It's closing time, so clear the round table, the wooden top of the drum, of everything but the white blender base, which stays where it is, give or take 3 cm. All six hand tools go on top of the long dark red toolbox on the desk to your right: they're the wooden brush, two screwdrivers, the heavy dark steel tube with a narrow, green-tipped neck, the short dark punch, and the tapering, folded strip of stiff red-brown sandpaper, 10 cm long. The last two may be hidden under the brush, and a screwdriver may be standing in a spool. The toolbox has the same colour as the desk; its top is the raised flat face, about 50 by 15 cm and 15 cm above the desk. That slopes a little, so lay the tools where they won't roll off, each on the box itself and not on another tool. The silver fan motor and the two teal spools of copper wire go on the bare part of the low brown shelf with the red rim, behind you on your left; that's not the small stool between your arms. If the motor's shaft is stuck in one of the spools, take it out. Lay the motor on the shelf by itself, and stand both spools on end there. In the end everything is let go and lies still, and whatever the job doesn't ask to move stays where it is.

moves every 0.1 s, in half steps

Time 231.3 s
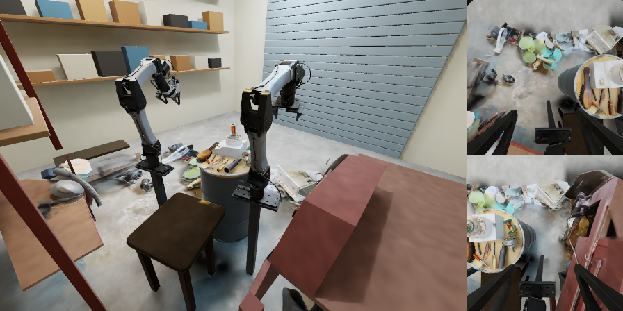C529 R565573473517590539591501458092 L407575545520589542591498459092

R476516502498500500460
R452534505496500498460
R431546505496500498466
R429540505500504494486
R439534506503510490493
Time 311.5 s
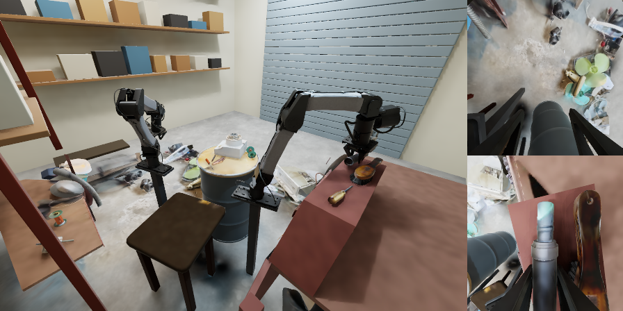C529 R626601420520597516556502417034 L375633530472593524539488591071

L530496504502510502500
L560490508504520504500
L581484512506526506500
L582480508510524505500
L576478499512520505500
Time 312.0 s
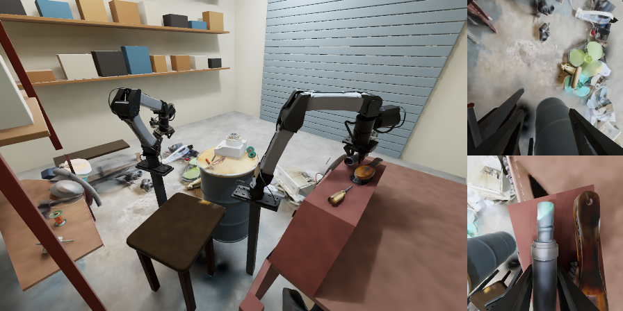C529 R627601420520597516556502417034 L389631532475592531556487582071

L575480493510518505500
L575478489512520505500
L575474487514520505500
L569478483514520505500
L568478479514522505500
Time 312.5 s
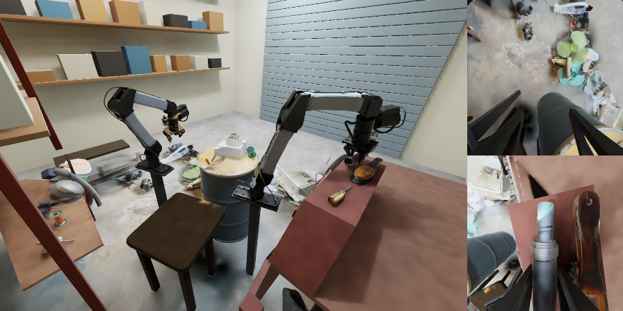C529 R627601420520597516556502417034 L407628530480588542572484567071

L566480477514524505500
L558482478512522505500
L560482478512522505500
L562484478512524507500
L560484478512524507500
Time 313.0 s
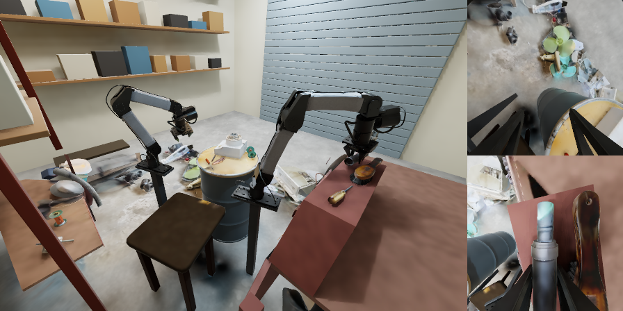C529 R627601419520597515556501417034 L422624524489585552585481549071

L562484478514522505500
L564484478516522505500
L568484479516522505500
L572486479516520503500
L574486479516518501500
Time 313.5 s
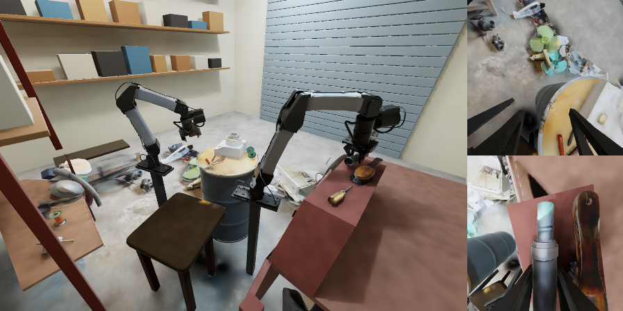C529 R627601419520597515556501417034 L437622519497580560593481531071

L578488479518518499500
L580492480518516497500
L584496480518514495500
L588496480519512493500
L592496480519510491500
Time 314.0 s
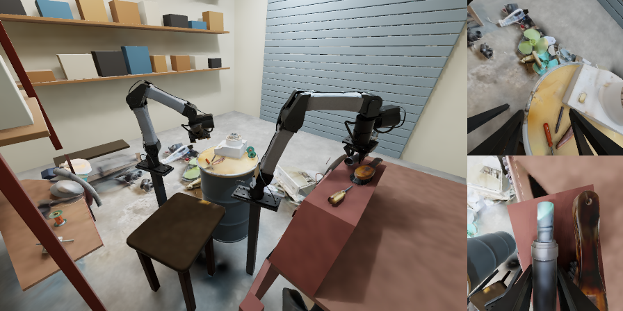C529 R627601419520597515556501417034 L452622513504576565597481517071

L592496480519508489500
L592496480519506489500
L590496478519506489500
L590498478519504489500
L588498478519504489500
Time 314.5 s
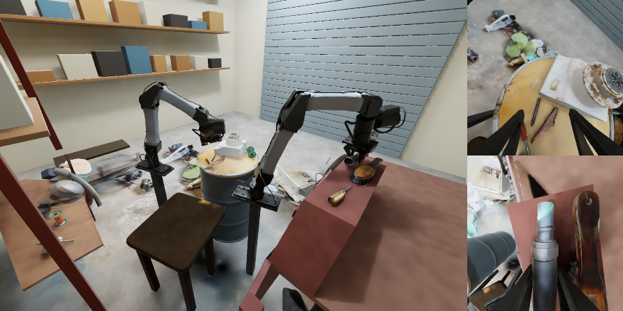C529 R627601419520597515556501417034 L472622507512568572597476507071

L586498478519502489500
L586498478519502489500
L586500478519500489500
L582502478521500491500
L580502478521498491500
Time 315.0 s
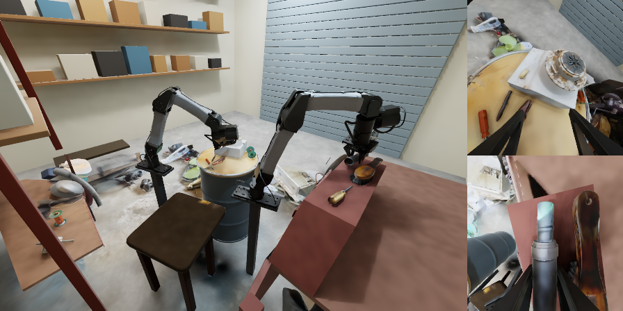C529 R627601419520597515556501417034 L491622501519560578595468502071

L576504479520498495500
L572504481520498497500
L569506483520498499500
L567508483520498499500
L566516499520494501500
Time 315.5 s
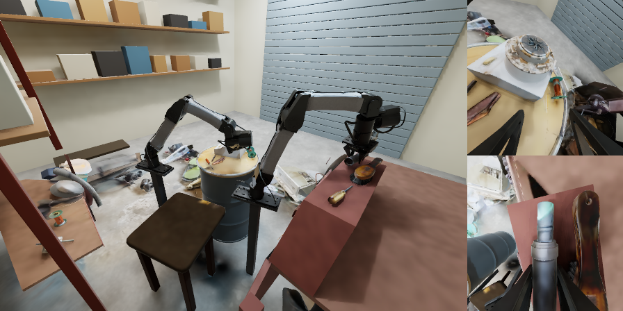C529 R627601419520597515556501417034 L510622495523552582592460500071

L561522512518492503500
L552526524516490505500
L526522526513492509500
L513520537511490511500
L503520546509488513500
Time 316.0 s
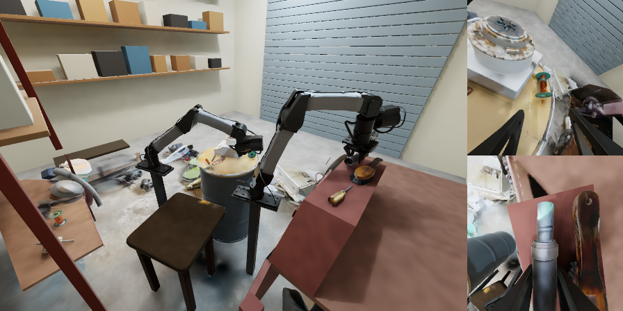C529 R627601419520597515556501417034 L522625495522547585590457500071

L506522551507488511500
L499528546507490513500
L495530538507492515500
L496526532507494513500
L498524530505494512500
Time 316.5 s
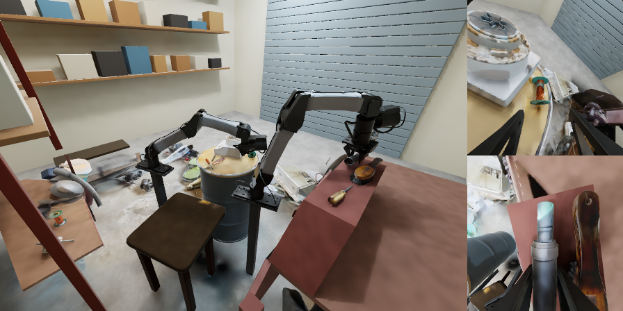C529 R627601419520597515556501417034 L525626500519547587590457504071

L496524532505492512500
L498524534505492510500
L492526532505494512500
L486526527507496515500
L486520521505496512500
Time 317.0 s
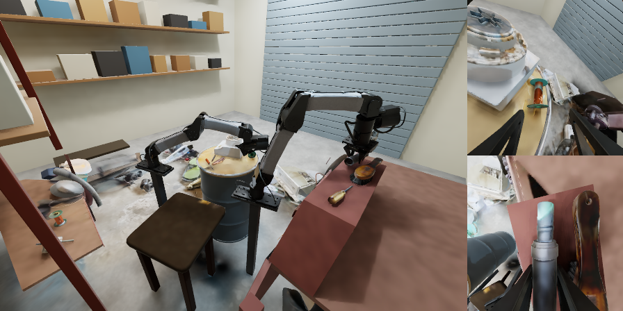C529 R627601419520597515556501417034 L526627502516547587590457506071

L489520517505496512500
L489520517505496512500
L487522517505498512500
L485522517505498510500
L489514513503498508500
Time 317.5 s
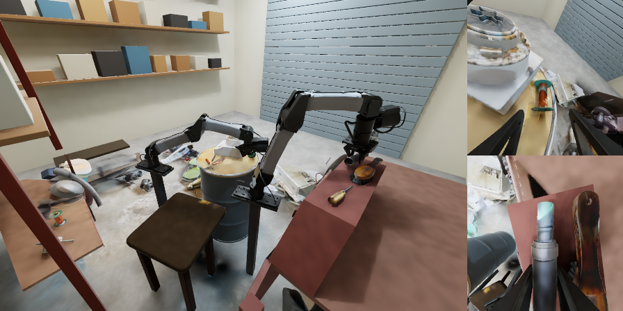C529 R627601419520597515556501417034 L524630504513546588592462507071

L500498506
L504490500
L504494498
hold
hold
hold
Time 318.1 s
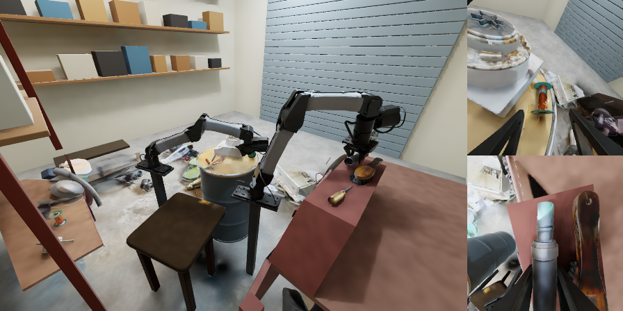C529 R627601419520597515556501417034 L525629505513545588592461507071

hold
L500502498
L498504498
L498504498
R500510500 L507532509
R500520500 L517558519
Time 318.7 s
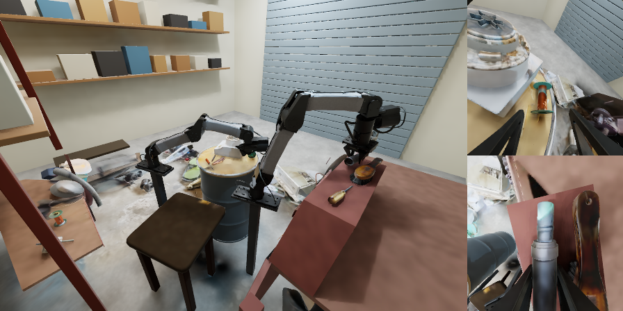C529 R627601419520597515556501417034 L525630505513545588592461507071

R500528500 L522574528
R500526500 L526578530
R502518498 L528570530
R500512498 L525542518499500492500
R494512500 L524516508499502490500
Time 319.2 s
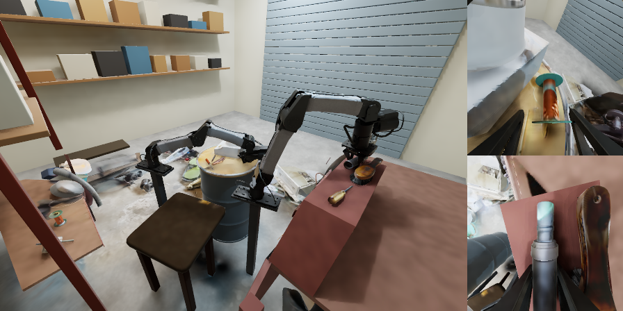C529 R627604419521597515556501417034 L527644510510544589594466506071

R494512500 L520498501497502488500
R494512500 L516500501497502490500
R494512498 L512500501497500492500
R494512500 L508502503496500494500
R494512500 L506502500496500494500
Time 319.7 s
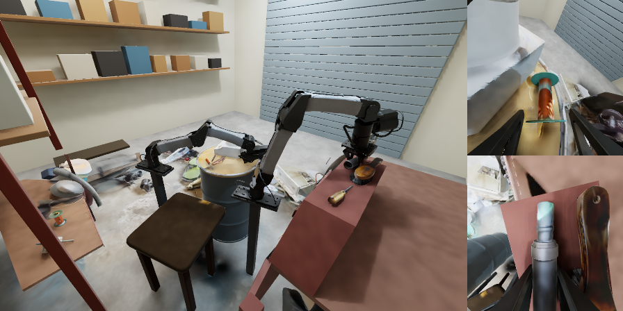C529 R627604419522596515556501417034 L529644510512544589593463505071

R494512500 L504502500496500496500
R494512498500500504514 L502502500496500498460
R494512498500500504513 L500502500494500498460
R494512500500500504512 L500500500494500498460
R494506500 L498500500494500500460
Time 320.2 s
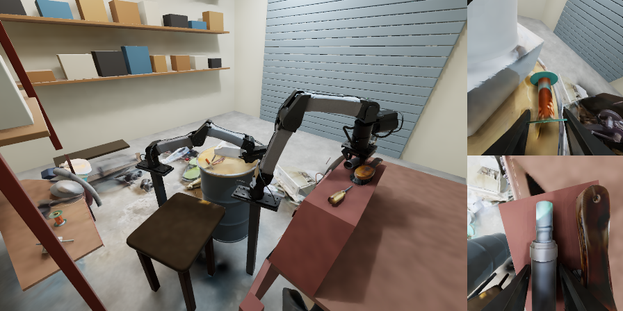C529 R627605419522596515556500417046 L529644510513543589592461505051

R494506500 L498500498494500500460
R494506500 L498500498494500500460
R494486502 L496482498
R494466500 L494464498
R494448500 L490434497
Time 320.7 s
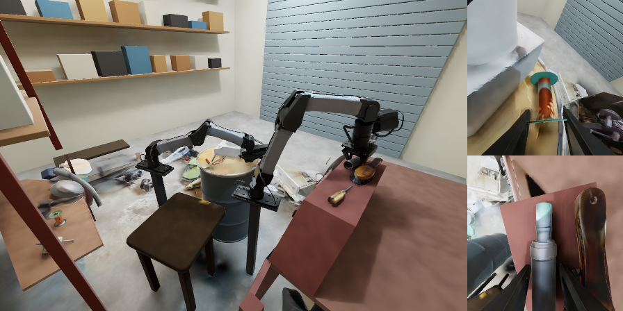C529 R628603419523596515556500417046 L529644510513546588592461506051

R496432500 L486404497
R490454501500500506500 L488408497
R482480501499500510500 L494414500508500497490
R480502503499500514500 L500426500509500493490
R484502501499500512500 L502438500511498493490
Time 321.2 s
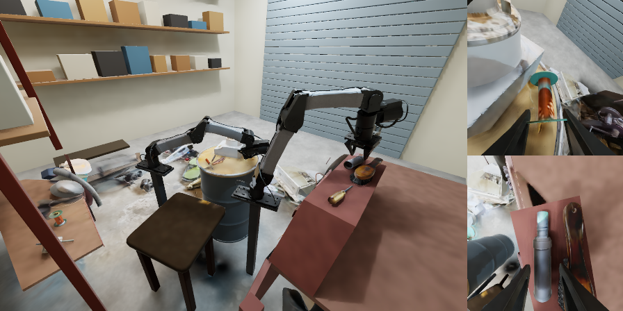C529 R628596419525596515556499417046 L527639509512549586593464507051

R490500501499500508500 L500444500510498495490
R492496501500500506500 L500446502510498495490
R494494502 L500458502510498495490
R496496502 L498468502510498497490
L502470500508500495490
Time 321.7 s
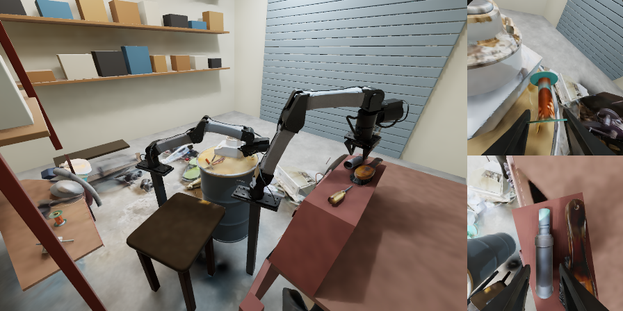C529 R627595419522596515555501417046 L527635510512548587593464507051

L504474502506500494490
L504484502
L502496500
L502508498
L502512498
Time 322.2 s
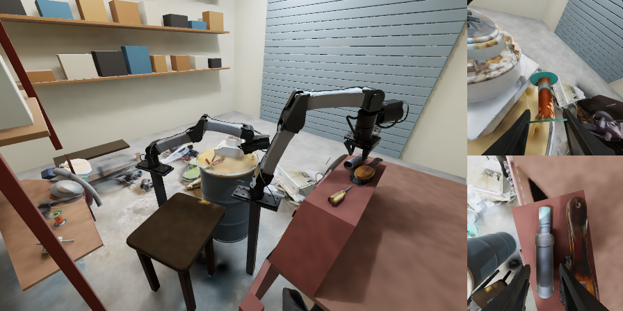C529 R627596419521597515555501417046 L527631510512545589592461507051

L502512498
L502512498
L500508498
L500506498
L500504498
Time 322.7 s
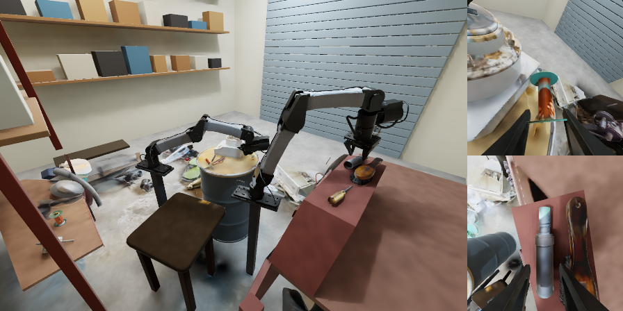C529 R627596419521597515555501417046 L527632510512545589592461507051

hold
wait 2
L491474483498504498490
L482450469498506496490
L475432456499510492490
L471416456497510490490
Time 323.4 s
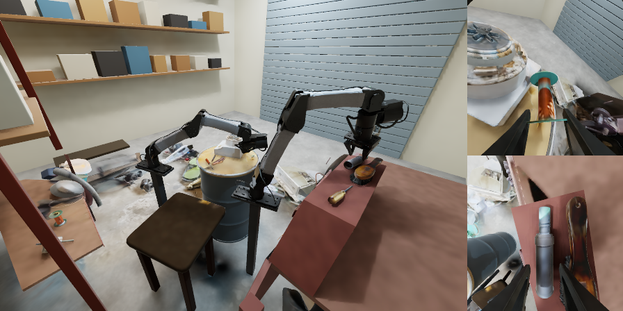C529 R627596419521597515555501417046 L524627507514545588592462505051

L466418464497508490490
L468430472495506492490
L459442487492504497490
L452450497490502501490
L446452502488502503490
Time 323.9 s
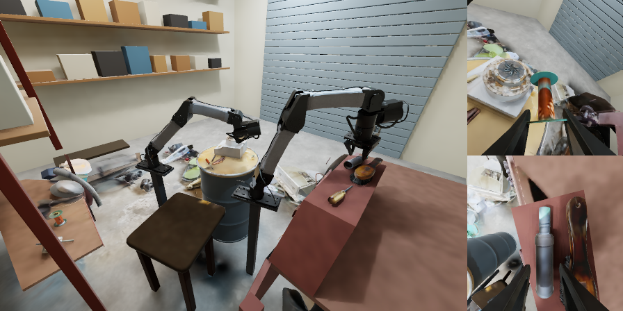C529 R627596419521597515555501417046 L517608503521545587589455502051

L433464507486500505490
L419478514483500509490
L415492516481498511490
L414508520479498509490
L414520524479498509490
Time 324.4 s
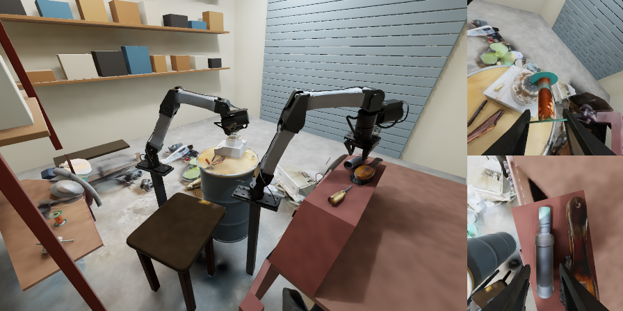C529 R627596419521597515555501417046 L501600505520551584590456505051

L414530524479498507490
L420532522478498504490
L425532519478498502490
L428534519478500502490
L429538517478500502490
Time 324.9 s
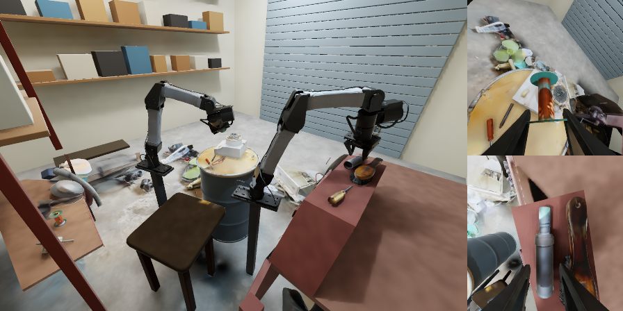C529 R627596419521597515555501417046 L482602511516559579590458512051

L427542517478500502490
L429542515478502502490
L429542515478502502490
L431542515478502500490
L433542515478502500490
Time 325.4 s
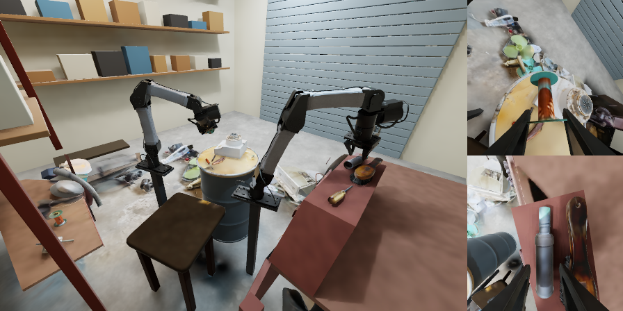C529 R627596419521597515555501417046 L464607515514566573590460519051

L433542515478502502490
L431542513478504502490
L433542511478504502490
L431544511478506502490
L433544511478506502490
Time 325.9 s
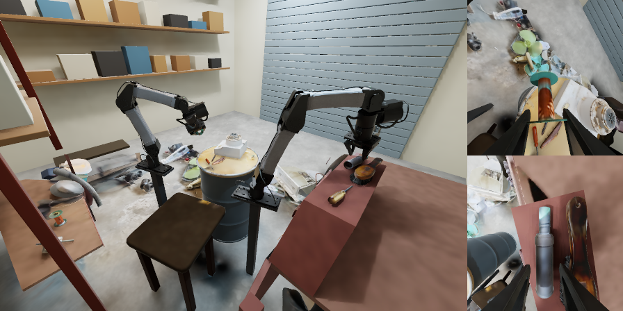C529 R627596419521597515555501417046 L447612520512573567589462525051

L435544511478506502490
L437542510478508502490
L437542510478508500490
L437542508478510500490
L439540508478510500490
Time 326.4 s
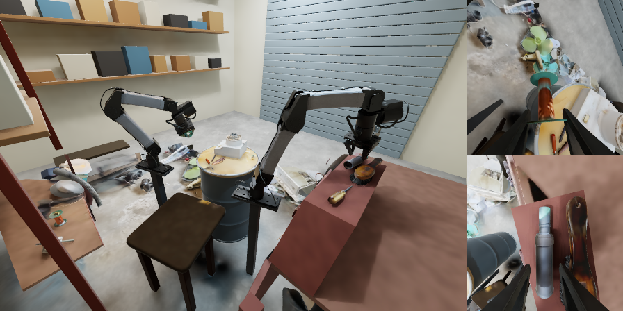C529 R627596419521597515555501417046 L429617524509579561588465533051

L441540508476512498490
L445540508476514498490
L445540508476516498490
L449540508478518496490
L451538509478520494490
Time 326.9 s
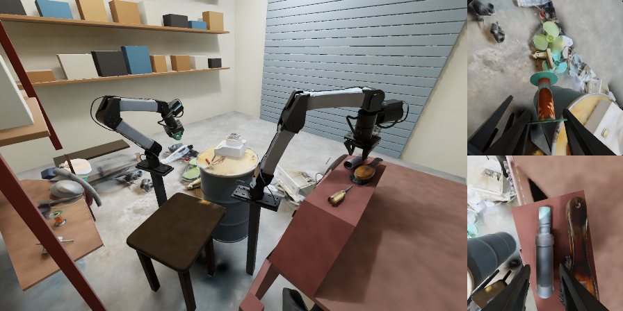C529 R627596419521597515555501417046 L413621528505585553586469541051

R477494516500496500481 L453536509478520492490
R454488531502492498481 L457532511481522491490
R435484542502490498490 L463532511483522489490
R443478536502492496500 L485528507487524489490
R449484535502494494500 L494526506487524489490
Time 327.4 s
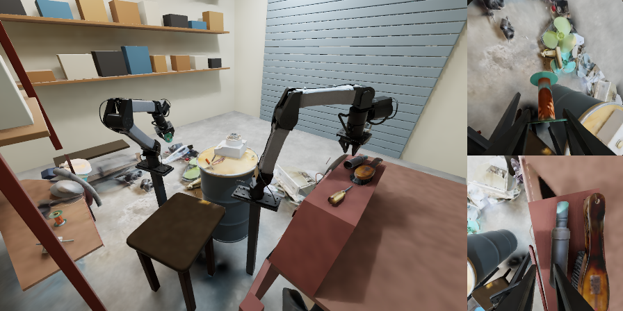C529 R620594424521596516559501419028 L396626530505590544585473545051

R454500529502494498500 L498524506489522489490
R454510529 L491522507491518487490
R468502526502496494500 L493518508493516487490
R477498520503496492500 L501514508495514488490
R481496517503498492500 L505514508495514488490
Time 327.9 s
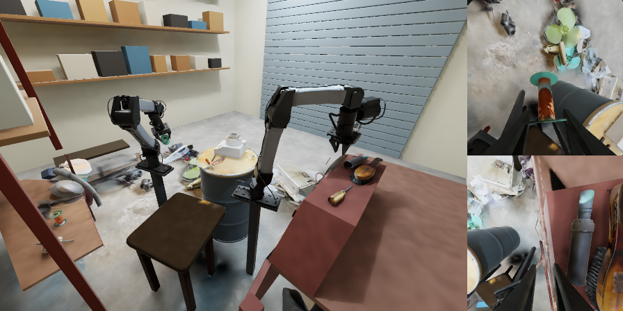C529 R613596427518597517561502421028 L391629529506592539586476544051

R485496517503498492500 L507512509495512488490
R485498517503498492500 L505510510497510488490
R483500517502496494500 L505508512497510486490
R483498517502498494500 L505506512497510486490
R489496513502498494500 L511504513499510486490
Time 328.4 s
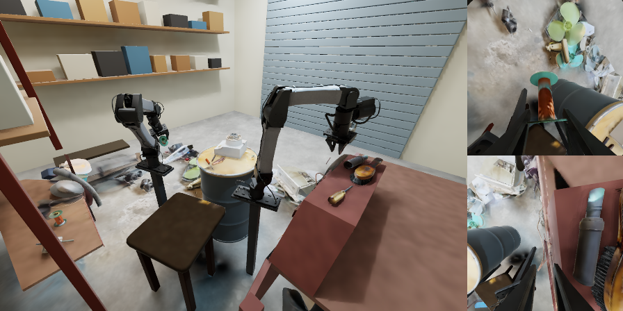C529 R610596429519597517562502422028 L388631529506593535587477544051

R491496509502498494500 L517500513501510486490
R496496506502500494500 L521498516503508486490
R496496506502500494500 L521498516503508486490
R496496506502500494500 L519498515503506488490
R496496506502500494500 L519498515503506488490
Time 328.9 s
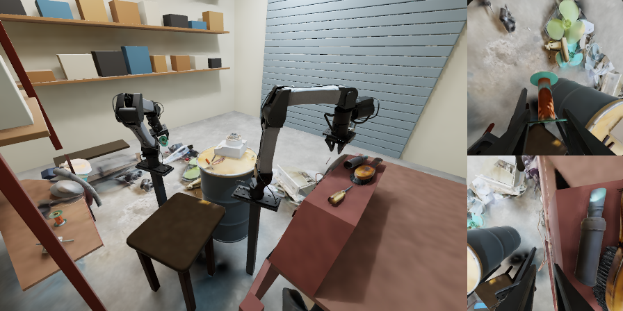C529 R610596430519597518562502422028 L388631529508594534587477543051

R496496506502498494500 L517496513503506488490
R500496506 L513494513503504490490
R500500506 L509494511504502494490
R502502504 L505492508
L502494506
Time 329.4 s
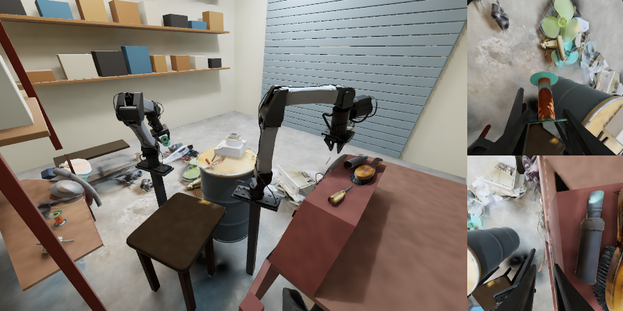C529 R610595430522596518563500422028 L390631530513593535587472541051

L500494504
L500496502
hold
hold
hold
